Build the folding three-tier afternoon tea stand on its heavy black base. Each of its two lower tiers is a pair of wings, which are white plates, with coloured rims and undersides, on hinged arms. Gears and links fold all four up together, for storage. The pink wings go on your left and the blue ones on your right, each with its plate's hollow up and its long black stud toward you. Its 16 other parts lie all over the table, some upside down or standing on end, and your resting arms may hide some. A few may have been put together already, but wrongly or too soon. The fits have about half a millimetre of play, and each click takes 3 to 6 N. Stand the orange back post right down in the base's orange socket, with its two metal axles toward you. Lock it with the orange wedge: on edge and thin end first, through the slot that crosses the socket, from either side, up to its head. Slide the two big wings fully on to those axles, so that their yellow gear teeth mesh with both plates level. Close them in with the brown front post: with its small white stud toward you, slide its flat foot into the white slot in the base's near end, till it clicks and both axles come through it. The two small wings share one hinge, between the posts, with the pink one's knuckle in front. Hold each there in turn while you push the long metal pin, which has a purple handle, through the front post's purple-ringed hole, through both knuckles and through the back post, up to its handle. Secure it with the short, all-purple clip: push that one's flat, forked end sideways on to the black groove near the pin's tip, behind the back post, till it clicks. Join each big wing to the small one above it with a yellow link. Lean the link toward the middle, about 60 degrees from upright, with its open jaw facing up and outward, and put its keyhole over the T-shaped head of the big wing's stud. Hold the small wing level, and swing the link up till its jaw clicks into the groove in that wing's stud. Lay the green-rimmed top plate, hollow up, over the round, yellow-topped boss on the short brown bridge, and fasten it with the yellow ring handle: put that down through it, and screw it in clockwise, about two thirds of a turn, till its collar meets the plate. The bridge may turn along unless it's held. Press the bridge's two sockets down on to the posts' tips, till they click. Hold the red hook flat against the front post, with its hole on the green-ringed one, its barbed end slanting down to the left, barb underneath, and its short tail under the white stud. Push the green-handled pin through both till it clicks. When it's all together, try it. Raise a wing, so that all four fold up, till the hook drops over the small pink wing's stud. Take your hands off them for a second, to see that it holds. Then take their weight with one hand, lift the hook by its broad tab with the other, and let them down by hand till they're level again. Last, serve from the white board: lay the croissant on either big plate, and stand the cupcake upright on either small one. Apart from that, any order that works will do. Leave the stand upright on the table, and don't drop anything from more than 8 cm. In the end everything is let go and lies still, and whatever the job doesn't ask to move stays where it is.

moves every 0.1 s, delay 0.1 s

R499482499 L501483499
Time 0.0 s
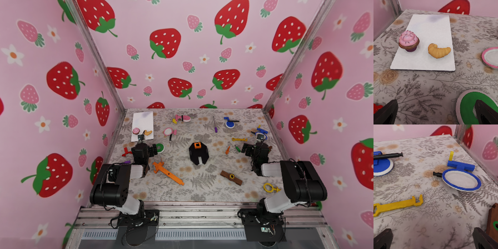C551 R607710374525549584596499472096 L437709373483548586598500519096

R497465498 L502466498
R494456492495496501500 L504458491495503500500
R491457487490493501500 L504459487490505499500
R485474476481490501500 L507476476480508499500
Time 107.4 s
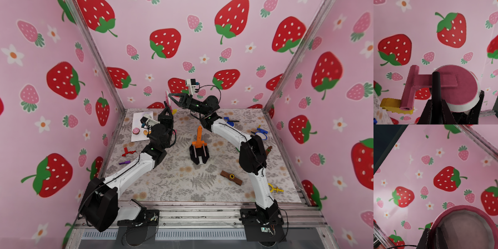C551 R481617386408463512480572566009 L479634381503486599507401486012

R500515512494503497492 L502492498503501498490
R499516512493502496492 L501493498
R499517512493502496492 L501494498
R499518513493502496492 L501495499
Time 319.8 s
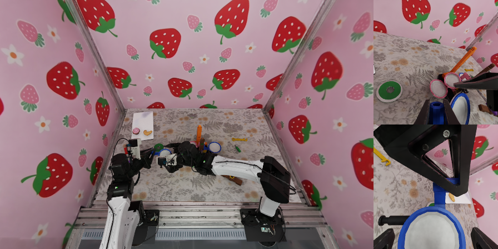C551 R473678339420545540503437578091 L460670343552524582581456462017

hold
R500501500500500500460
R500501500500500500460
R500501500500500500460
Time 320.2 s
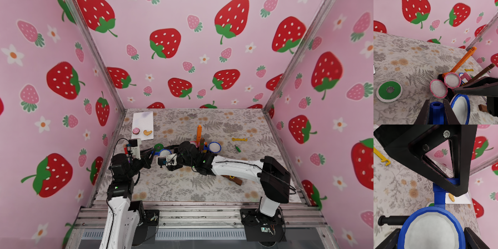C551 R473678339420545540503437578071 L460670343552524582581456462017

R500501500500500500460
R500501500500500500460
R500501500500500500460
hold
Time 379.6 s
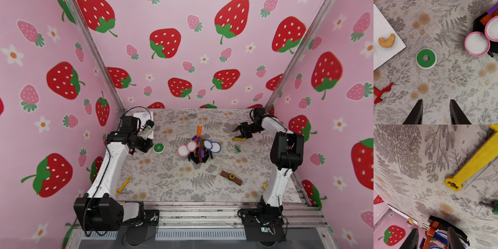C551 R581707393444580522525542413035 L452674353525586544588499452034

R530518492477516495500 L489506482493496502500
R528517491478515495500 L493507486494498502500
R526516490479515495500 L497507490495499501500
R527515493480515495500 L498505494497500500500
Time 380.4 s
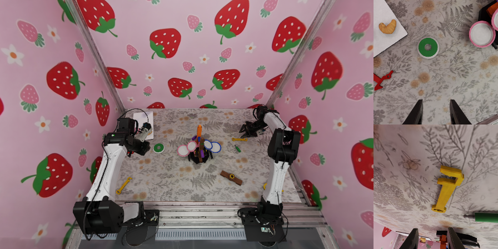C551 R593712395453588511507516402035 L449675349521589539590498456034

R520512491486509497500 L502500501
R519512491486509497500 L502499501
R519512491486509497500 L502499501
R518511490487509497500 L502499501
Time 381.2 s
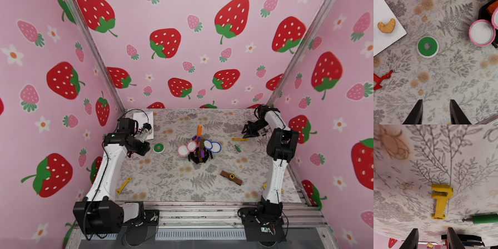C551 R597714395456589506499506400035 L449675348521590539590498456034

R510508491493504498500
R509507492494503499500
R506504494496502499500
R502502496
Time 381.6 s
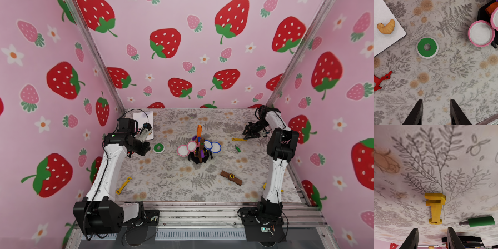C551 R599716393457590503496501400035 L449675348522589539590498456034

hold
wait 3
R496505501
R494510502
R494512502
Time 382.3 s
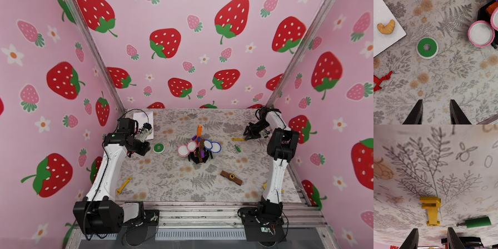C551 R600716393458591502495499400035 L449675349522589539590498456034

R493514501
R492514501
R492514501
R494511501
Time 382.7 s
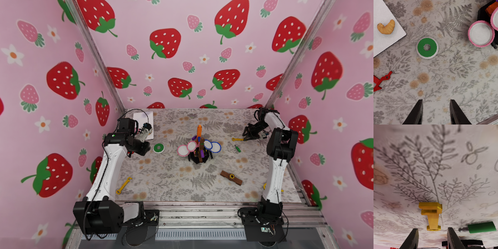C551 R599719393458591502495499400035 L449675349522589539590498456034

R494511501
R494512500
R493513500
R494510500
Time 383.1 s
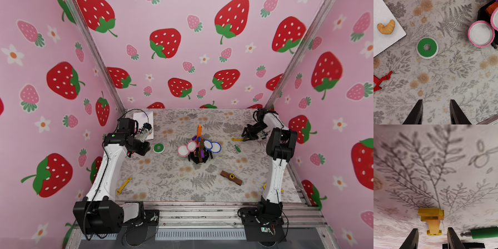C551 R598721393458591502495499400035 L449675349522589539590498456034

R495507501
R497505500
R497505499
R497505499
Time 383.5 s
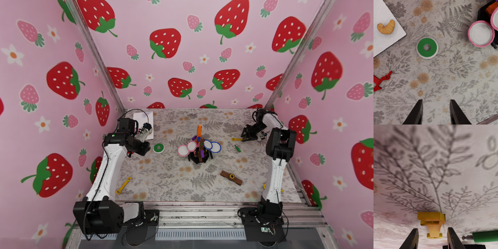C551 R597722393458591502495500400035 L449675349522589539590498456034

R497505499
R497504499
R497503500
R498501500
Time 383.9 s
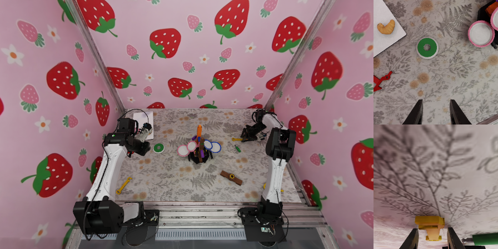C551 R597723393458591502495500400035 L449675349522589539590498456034

hold
hold
R500500499499500501465
R500500499499500501465
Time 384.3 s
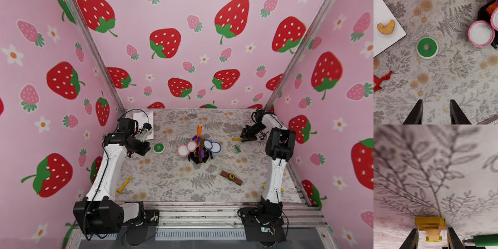C551 R597723393458591502495500400025 L449675349522589539590498456034

R500500500500500501485
R500499500500500500488
R500500500500500500488
R500500500500500500488
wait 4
R501489499 L514505504502506497540
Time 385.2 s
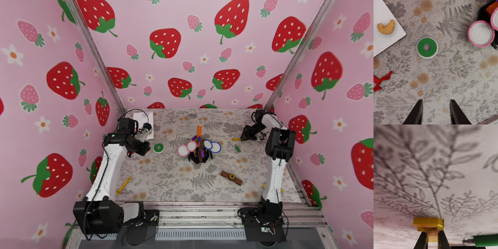C551 R596723393458591502495500400013 L449675349522589539590498456034

R502479498 L528511509505513494540
R501478498 L528510509505513494539
R499470490506498499490 L532508512507515492519
R497464480512496497490 L534507516508516491510
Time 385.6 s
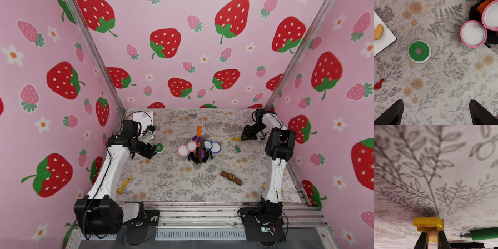C551 R596722392457590500495498400013 L454679349529588539585495448087

R497460478514496497490 L533508514508516492500
R498450485522494495490 L535510515507517491500
R498450489526493494490 L536510515508518491500
R498459486524493494490 L534510515508517491500
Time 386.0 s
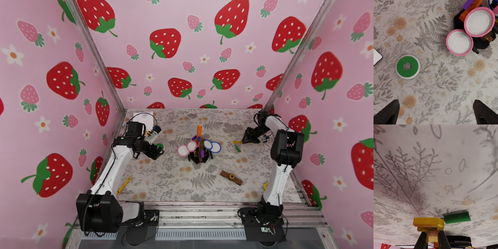C551 R594714381458591504498504400013 L462682352541582539577493436092

R496461484524492493490 L537511514508518490500
R495461485526492493490 L539510515509519490500
R495465487524492493490 L536508514508517491500
R493463486526492493490 L538509514508519490500
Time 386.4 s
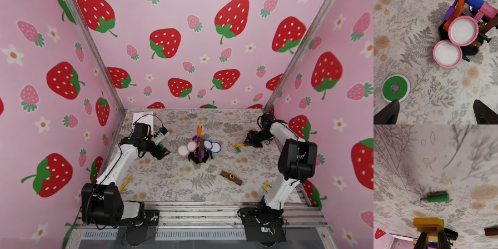C551 R592705371460590516504519402013 L472687355553577536565491424092

R491464486528492492490 L540510515509520489500
R493470489523493493490 L535509512508517490500
R490469489525492492490 L538510511508519490500
R487469490528492492490 L542509512510521488500
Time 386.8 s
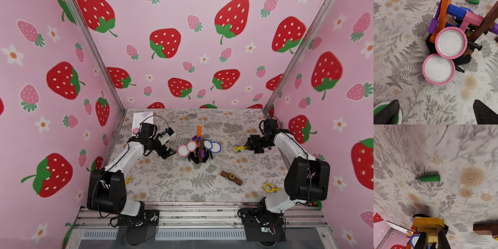C551 R588698363462588529511536407013 L481691359565570531551491415092

R489477491523493493490 L535507510508517490500
R485474492525493493490 L537507511509518489500
R483474495528494492490 L540505512510520488500
R486480495523495493490 L535504510509517490500
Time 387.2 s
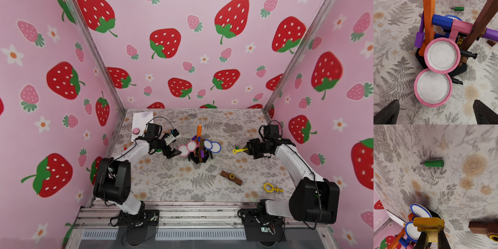C551 R583694356463583541520550416013 L490695362575562524536492407092

R482479496525495494490 L538505512509518490500
R478479500528496494490 L541501514511520488500
R482484501524497495490 L535499513510517489500
R478482502525498496490 L523498507507512492500
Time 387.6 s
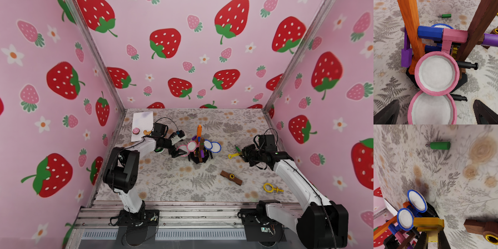C551 R574694348462578550530561427013 L499700365582555515520496402092

R477481507528499496490 L512493502505506495500
R478484506525500496490 L509492502504504496500
R475484507526500498490 L508494502502503497500
R474483512528502499490 L508495501501503497500
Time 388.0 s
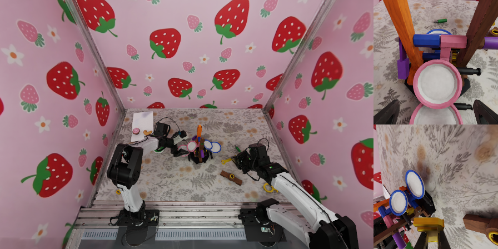C551 R565696343461572557539569439013 L502700366585551512515499401092

R473484511528501499490 L507496501501503498500
R470484511528502501490 L505498501
R469481516530503502490 L502502500
R467482516529503503490 L500503499
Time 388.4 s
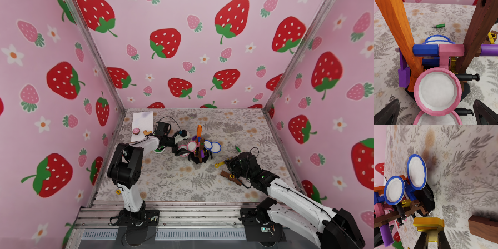C551 R554701340460566564548574453013 L504698367587549511512501401092

R465483516529503504490 L500503499
R464480517529503506490
R461479517530503507490
R473471518526504509490
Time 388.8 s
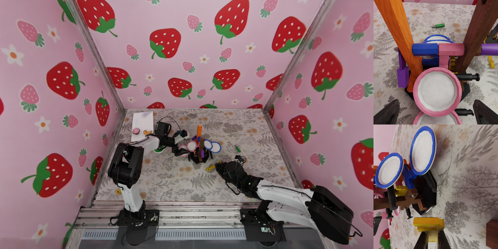C551 R543708339460559570556577468013 L504699366587549511512500401092

R472470517526504510490
R468470516526502511490
R461481512526500508490
R471476510522501509490
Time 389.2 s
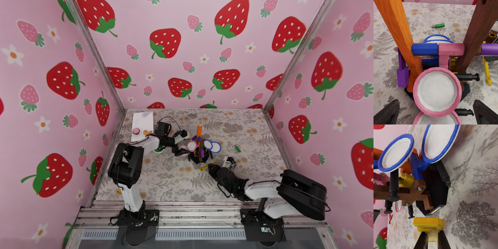C551 R533712340458548577558580481013 L504699366587549511512500401092

R473472511521501509490
R475477508518501507490
R473481508518500506490
R479482506515500505490
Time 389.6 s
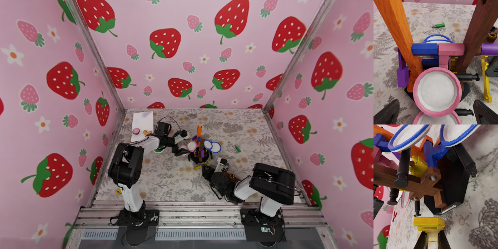C551 R524713341455536582556583494013 L504699366587549511512500401092

R485484508512501504490
R489485510510501503490
R489486511509501503490
R493486511508501502490
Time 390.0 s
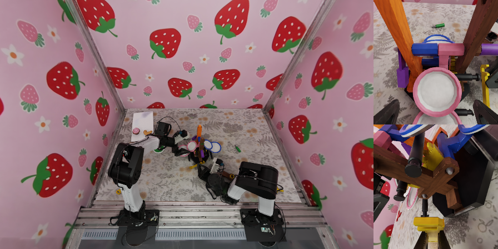C551 R519713343454529584555584501013 L504699366587549511512500401092

R497486512506501502490
R499486512505501502490
R499487514505501503490
R497487514505501503490
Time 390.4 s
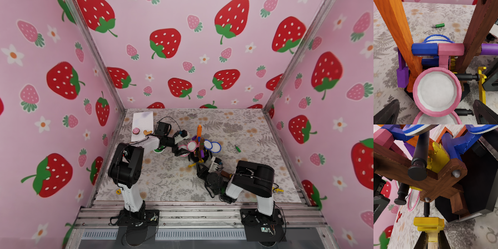C551 R518713345454527584555583503013 L504699366587549511512500401092

R497486510504501503490
R498487507504500503490
R499487505504500502490
R499487505504500502490
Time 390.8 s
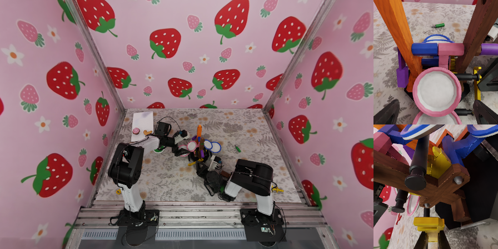C551 R517713347454527584555584503013 L504699366587549510512500401092

R499486504504501502490
R499487504504501503490
R499487504504501503490
R499487504503501503490
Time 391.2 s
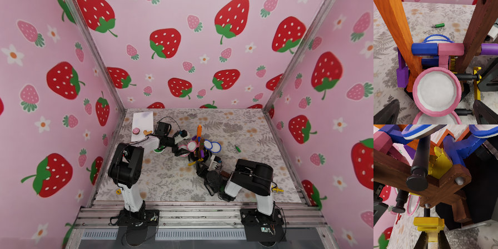C551 R517713347454527584556583504013 L504699366587549510512500401092

R499488503503501504490
R498488502503501504490
R498489502502501504490
R499491501502501503490
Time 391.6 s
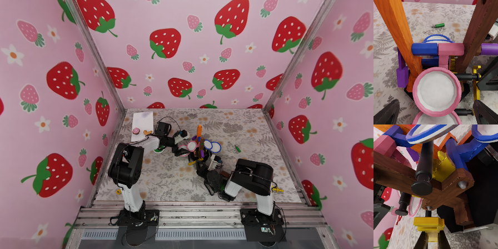C551 R517712347454525585555583506013 L504699366587549510512500401092

R500494501
R500497500
hold
hold
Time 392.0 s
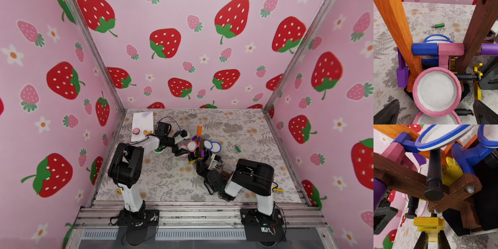C551 R517710348454523586553584506013 L504699366587549510512500401092

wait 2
L505503501
L509506501499501499500
L510506502
L510504503
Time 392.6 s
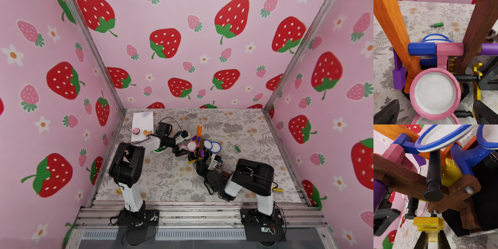C551 R517710348454523586553584506013 L505701366586549509511499401092

L509500505
L509499506502499498500
L507499506
L506500506
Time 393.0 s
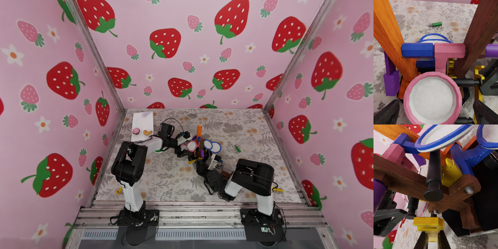C551 R517710348454523586553584506013 L508702366587549508510498401092

L507501505
L508501505
L506501504
L503499504
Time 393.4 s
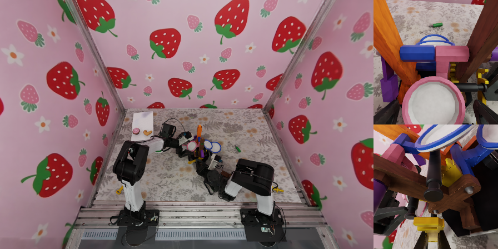C551 R517710348454523586553584506013 L510703366587549508510498401092

L501498504
L501498504
L501498504
L501498503
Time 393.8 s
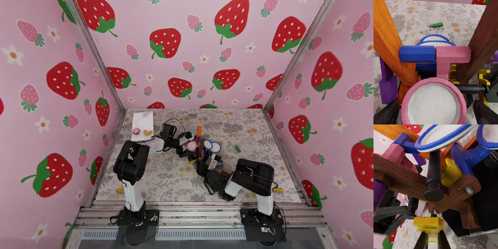C551 R517710348454523586553584506013 L510703366587549508511498401092

L501498503
L500499502
hold
hold
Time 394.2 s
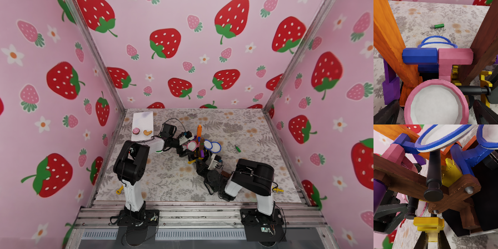C551 R517710348454523586553584506013 L511703367587548509511499401092

hold
L500500500500500500460
L500500500500500500460
L500500500500500500460
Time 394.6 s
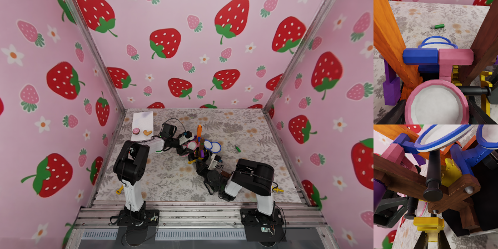C551 R517710348454523586553584506013 L511703367587548510511499401071

L500500500500500500460
L500500500500500500460
L500500500500500500460
hold
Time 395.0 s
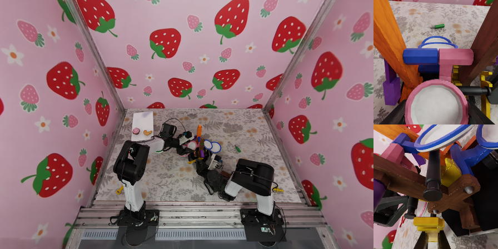C551 R517710348454523586553584506013 L511703367587548510511499401069

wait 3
L498498500499500505490
L496496500499500511490
L495494500498500516490
L493493499498499520490
L492492498498499522490
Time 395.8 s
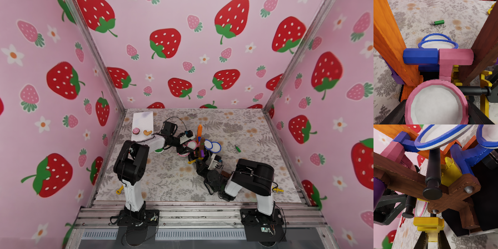C551 R517710348454523586553584506013 L510702367584554508510499401069

L492491497498498523490
L492491497498498524490
L491491497498498524490
L492491497498498524490
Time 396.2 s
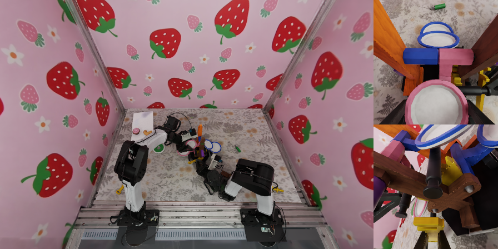C551 R517710348454523586553584506013 L509699367571570507511499401069

L492491497498499523490
L493491498498500522490
L494491498497500522490
L495494498498500516490
